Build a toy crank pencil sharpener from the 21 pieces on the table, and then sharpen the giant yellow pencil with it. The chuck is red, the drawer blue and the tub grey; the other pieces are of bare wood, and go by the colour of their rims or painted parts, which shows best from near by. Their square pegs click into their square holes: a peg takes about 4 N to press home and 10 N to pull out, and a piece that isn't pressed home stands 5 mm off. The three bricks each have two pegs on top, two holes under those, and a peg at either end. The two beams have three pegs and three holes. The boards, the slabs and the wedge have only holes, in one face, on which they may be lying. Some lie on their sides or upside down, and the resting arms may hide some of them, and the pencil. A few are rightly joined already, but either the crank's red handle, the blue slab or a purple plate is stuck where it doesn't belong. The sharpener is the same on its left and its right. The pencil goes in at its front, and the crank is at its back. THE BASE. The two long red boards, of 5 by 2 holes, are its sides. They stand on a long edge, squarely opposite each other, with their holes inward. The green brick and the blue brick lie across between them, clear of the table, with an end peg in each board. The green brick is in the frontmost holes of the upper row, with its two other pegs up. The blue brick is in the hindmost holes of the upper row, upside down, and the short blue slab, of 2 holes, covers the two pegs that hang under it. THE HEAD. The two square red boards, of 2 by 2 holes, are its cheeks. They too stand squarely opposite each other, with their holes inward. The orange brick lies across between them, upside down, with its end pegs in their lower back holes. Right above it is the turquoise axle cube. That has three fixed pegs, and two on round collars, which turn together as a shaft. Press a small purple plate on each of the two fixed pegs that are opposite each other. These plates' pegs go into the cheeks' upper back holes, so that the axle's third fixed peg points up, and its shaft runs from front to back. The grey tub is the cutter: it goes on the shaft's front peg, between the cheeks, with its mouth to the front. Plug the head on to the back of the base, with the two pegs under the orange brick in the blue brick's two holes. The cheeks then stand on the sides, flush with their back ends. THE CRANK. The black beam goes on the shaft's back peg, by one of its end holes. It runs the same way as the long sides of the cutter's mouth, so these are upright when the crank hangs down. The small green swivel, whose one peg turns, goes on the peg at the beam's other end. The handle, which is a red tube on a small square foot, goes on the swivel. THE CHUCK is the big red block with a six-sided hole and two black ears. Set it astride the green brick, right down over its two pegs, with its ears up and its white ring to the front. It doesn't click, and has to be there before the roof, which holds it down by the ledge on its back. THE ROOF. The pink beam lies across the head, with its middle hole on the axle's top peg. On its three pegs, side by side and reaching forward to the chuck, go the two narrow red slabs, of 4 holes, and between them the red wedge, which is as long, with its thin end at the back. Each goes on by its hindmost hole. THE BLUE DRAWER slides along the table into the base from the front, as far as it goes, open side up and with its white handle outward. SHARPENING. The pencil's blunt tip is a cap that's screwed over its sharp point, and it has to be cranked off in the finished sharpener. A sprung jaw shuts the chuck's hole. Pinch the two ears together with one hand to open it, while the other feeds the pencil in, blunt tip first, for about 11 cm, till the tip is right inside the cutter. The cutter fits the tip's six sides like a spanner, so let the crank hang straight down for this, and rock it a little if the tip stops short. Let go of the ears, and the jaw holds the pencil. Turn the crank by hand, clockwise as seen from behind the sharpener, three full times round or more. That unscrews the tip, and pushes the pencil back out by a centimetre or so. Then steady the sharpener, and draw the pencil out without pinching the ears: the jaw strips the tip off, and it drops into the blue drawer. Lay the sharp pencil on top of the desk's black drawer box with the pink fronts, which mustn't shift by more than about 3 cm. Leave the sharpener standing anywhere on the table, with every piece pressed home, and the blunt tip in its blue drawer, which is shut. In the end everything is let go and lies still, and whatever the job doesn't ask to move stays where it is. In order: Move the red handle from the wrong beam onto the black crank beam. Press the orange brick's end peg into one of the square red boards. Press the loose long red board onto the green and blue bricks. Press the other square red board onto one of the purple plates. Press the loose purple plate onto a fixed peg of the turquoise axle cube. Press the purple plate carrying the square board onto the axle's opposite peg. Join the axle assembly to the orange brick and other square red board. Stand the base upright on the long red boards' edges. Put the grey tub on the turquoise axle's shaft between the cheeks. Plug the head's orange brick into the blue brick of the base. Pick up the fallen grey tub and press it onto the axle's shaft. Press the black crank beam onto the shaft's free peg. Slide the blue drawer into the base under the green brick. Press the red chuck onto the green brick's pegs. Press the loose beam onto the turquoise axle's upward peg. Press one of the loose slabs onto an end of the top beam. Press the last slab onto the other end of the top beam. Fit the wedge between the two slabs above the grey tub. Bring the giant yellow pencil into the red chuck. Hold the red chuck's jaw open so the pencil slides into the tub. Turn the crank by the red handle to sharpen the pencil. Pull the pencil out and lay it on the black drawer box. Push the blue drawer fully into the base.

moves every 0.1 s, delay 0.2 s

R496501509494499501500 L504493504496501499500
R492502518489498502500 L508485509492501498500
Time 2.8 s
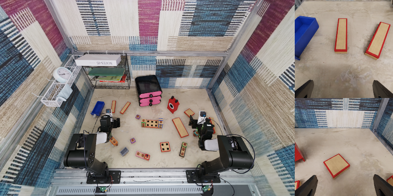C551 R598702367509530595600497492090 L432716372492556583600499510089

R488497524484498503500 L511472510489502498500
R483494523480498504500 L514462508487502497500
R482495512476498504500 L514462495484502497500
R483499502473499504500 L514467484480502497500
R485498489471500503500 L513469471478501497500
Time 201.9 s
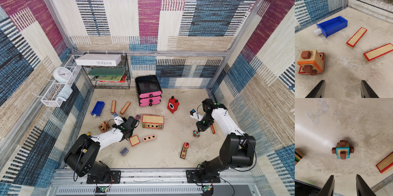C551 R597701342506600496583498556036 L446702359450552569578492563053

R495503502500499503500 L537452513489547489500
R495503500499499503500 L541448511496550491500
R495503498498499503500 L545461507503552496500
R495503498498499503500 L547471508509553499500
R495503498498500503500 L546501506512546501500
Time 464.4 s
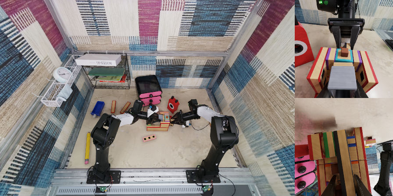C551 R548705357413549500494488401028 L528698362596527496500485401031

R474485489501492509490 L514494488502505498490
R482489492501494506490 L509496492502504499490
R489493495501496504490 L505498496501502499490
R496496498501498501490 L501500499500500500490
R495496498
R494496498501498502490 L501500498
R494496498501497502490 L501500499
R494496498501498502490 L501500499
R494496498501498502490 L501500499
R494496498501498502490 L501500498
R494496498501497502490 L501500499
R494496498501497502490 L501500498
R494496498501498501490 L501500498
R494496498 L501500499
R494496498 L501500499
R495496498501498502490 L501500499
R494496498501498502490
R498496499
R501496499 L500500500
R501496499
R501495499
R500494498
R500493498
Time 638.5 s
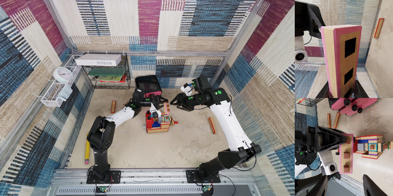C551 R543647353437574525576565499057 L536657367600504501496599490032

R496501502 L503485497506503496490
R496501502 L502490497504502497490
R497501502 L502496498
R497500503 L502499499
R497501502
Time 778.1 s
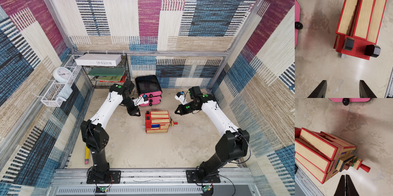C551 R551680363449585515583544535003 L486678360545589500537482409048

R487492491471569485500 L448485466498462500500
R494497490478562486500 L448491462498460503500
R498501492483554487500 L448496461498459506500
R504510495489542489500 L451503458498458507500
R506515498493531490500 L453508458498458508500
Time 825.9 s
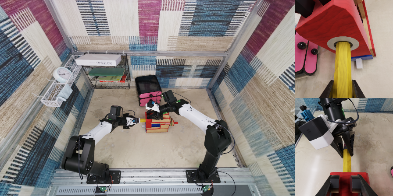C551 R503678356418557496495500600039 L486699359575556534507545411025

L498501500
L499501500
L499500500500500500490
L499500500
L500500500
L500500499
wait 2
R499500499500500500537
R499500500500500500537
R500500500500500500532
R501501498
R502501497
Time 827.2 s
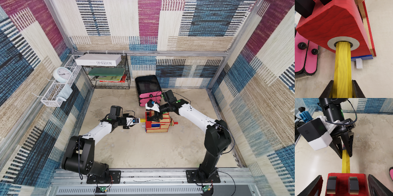C551 R503678357417556497495498600074 L486699359575556534507545411025

R502502496
R502502496
R502502496
R502502496
R502502496
R502502496
R502502496
R502502496
R509498496
R515494497
R520490498
R523484499
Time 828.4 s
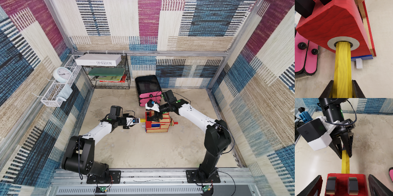C551 R503678356418556497495499600074 L486699359575556534507545411025

R523478500
R522473498502499501500
R524470499503499501500
R526469500504499501500
R537473507504500498471
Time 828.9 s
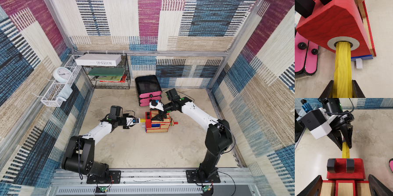C551 R510678358419558495496503600074 L486699359575556534507545411025

R547478512504500496471
R565487515503500493484
R576499515501500491500
R579523508497498490500
R577539501495496491500
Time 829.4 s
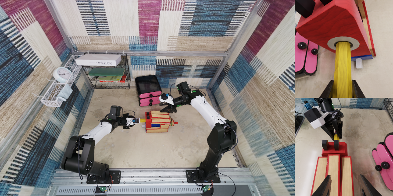C551 R528669366420561503500496600046 L486699358575556534507545411025

R569553490494495493500
R563560486496494495500
R555564478496494497500
R549564475497494498500
R531554476499494498500
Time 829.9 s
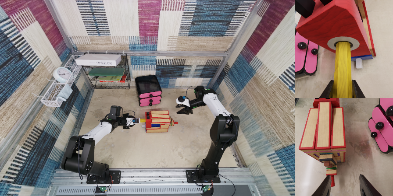C551 R558686369425566502502499600046 L486699358575556534507545411025

R515544481501495499500
R500529488502495498500
R491520492502496498500
R492511495501497498500
R495506495
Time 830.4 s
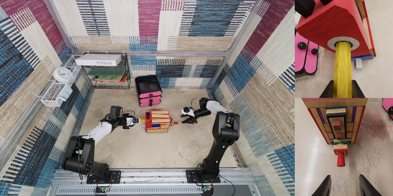C551 R567704362424566499500501600046 L486699358575556534507545411025

R499502495
R500501494497500499500
R500501492496500499500
R500501492495500499500
R500501491495500499500
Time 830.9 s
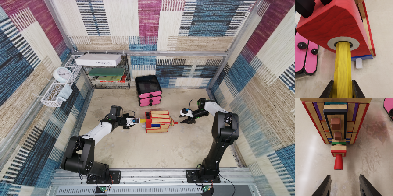C551 R565706363425566500497497600046 L486699358575556534507545411025

R500501491495500499500
R500501491495500499500
R500501491495500499500
R500501491495500499500
R500501492495500499500
R500500492496500499500
R500500494497500499500
R500500495
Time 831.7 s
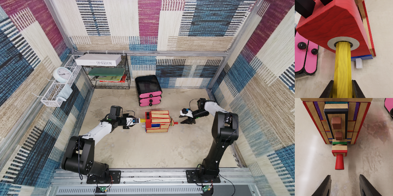C551 R565706362425566499497499600046 L486699358575556534507545411025

R500499496
R500499496
R500499496
R500499496
R500498497
R500498499
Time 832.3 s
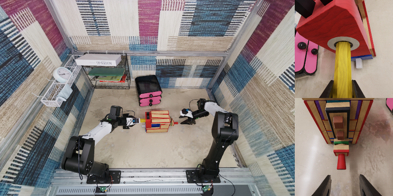C551 R565707362425566498498500600046 L486699358575556534507545411025

R500498500
R500497500
R500497500
R500498500
R500498500
R500498500
R500497501
R500497501
R495501500
R490504499501499501500
R486507499502498502500
R485508502504498502500
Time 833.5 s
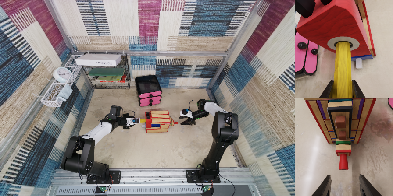C551 R565708360425566496498503600046 L486699358575556534507545411025

R485508505505499502500
R484508507505500503500
R485507508505501503500
R486506508505501503500
R488503509505501503500
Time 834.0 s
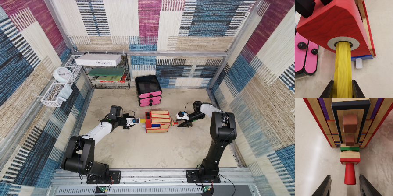C551 R559712358426567493495504600046 L486699358575556534507545411025

R490501509505501503500
R493498509504501503500
R495497508504501503500
R496496507504501503500
R496496507504500503500
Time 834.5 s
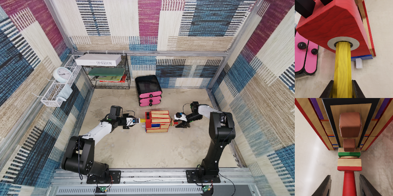C551 R557715358426567494495503600046 L486699358575556534507545411025

R496496506503500503500
R496495506504500503500
R496495506504500503500
R496495506504500503500
R496495506503500503500
R496495506503500503500
R497495505503500503500
R497495505503500503500
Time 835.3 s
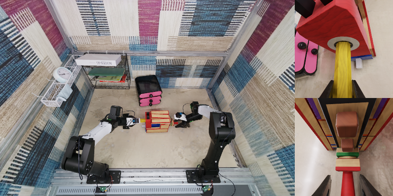C551 R556715359426567495496503600046 L486699358575556534507545411025

R497495505503500503500
R498496505503500503500
R498496505503500503500
R498496505503500502500
R498496505503500502500
R498496505503500502500
R498496505503500502500
R498496505503500502500
R498496504502500502500
R498497503
R499497502
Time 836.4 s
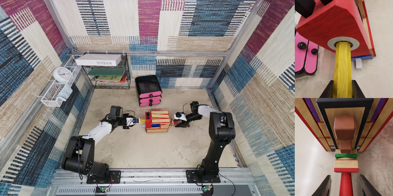C551 R556715359425566496496501600046 L486699358575556534507545411025

R499498502
R500498502
R500498502
R500498502
R500498502
R500498502
R500498502
R500498502
R500499502
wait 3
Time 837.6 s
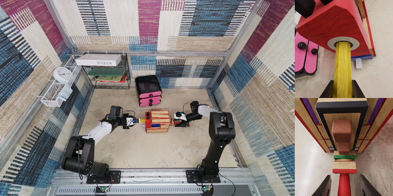C551 R556714360424565497496500600046 L486699358575556534507545411025

R500500500500500500460
R500500500500500500460
R500500500500500500475
R500500500500500500484
R500500500500500500484
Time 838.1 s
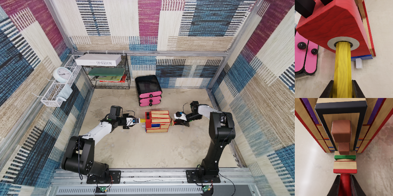C551 R556714360424565497496500600016 L486699358575556534507545411025

R500500500500500500484
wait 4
R501499489
R502498478
R503493468
R504487465
R504480470
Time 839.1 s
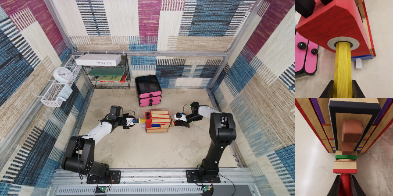C551 R556714357424565496496501600016 L486699358575556534507545411025

R504475473
R502469477
R502465481
R501461487
R501459493
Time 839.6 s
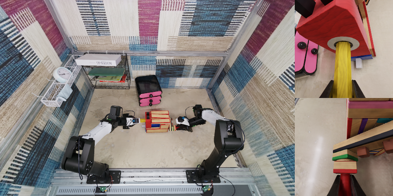C551 R556707346425566495495502600016 L486699358575556534507545411025

R500458502
R500458508 L500500501
R499460515503500502490
R498463521504500502490 L500500500
R498470525502500502490
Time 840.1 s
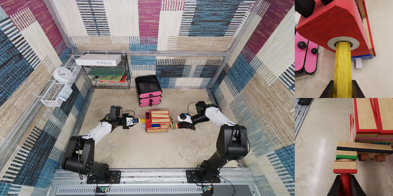C551 R556693345425566494495503600016 L486699358575556534507545411025

R498481524
R498491523494501501490
R498494524494501500490 L499500501
R498498526495501500490
R498501529496501500490
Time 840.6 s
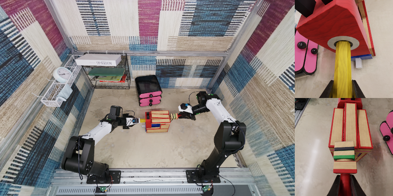C551 R556682356424565499495495600016 L486699358575556534507545411025

R498507529497501500490
R498511530
R498517528
R498522528
R498527524
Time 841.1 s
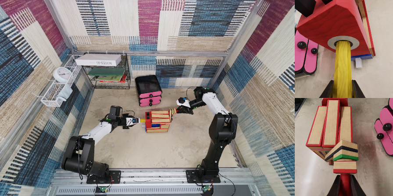C551 R556685368424565496495500600016 L486699358575556534507544411025

R497533522
R498537516
R498541512
R498543504
R499545498
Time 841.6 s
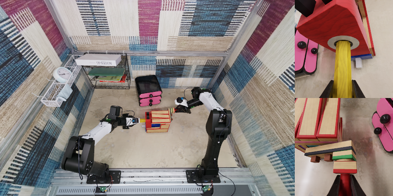C551 R555694375424565496495500600016 L486699358575556534507544411025

R500544490 L499500500
R500540483
R501533477
R501525474
R502514475504500500490
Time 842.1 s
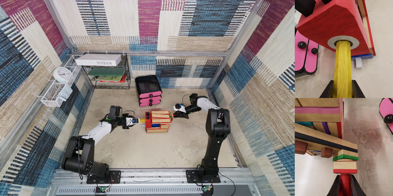C551 R555709371424565495496502600016 L485699358575556534507545411025

R503509473505499499490
R503503470504499499490
R503499467503499499490
R503491467503499499490
R503486468
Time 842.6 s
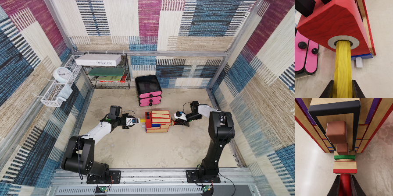C551 R556714359424564496496502600016 L485699359575556534507546411025

R503479471
R503474473
R502468477
R502465479
R500462486
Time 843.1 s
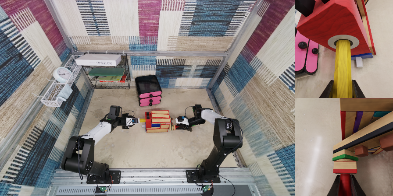C551 R557709348425566497496500600016 L485699359575556535506546411025

R500460492 L500500500
R499459500
R499458506
R498461513 L500500500
R498463519502500502490
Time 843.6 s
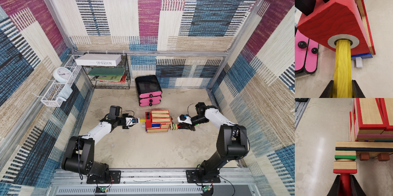C551 R557696344425567495495502600016 L485699359575556534507545411025

R497470524
R497479525
R497490523495500501490 L499500500
R497493524494500501490
R496498526495501501490
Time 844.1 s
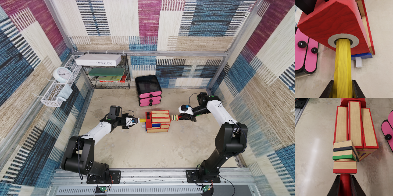C551 R557683355425566500495495600016 L485699358575556534508544411025

R496501529496501501490
R496508528496501501490
R496512529497501501490
R496518528
R496523526
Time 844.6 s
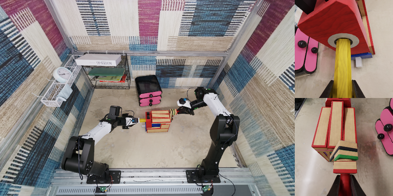C551 R556683367425566497495499600016 L485699359575556534508544411025

R496529523
R496534521
R496538515
R496540509
R497542502
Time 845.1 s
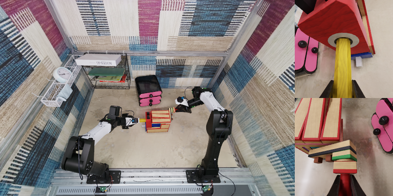C551 R556692375424565496495500600016 L485699359575556535508545411025

R497544496
R498543488
R499541481
R499534474
R500525472 L500500500
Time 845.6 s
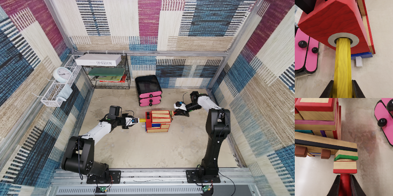C551 R556705374424565498496499600016 L485699359575556535507545411025

R501513473504500500490
R501507474506499500490
R500504482505499500490
R499501490503499500490
R498500496
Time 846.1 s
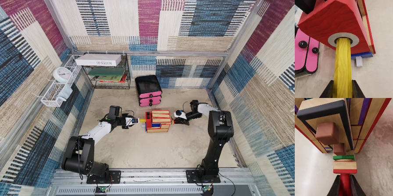C551 R556714363424565496497503600016 L485699359575556535507546411025

R498500496
R498500496
R498500496
R498500496
R498500496
R498500496
R498500496
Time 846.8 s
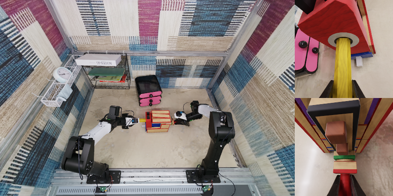C551 R556714361424565497497501600016 L485699359575556535507546411025

R499500496
R499500496
R498500496
R500499485 L500500499
R501497474
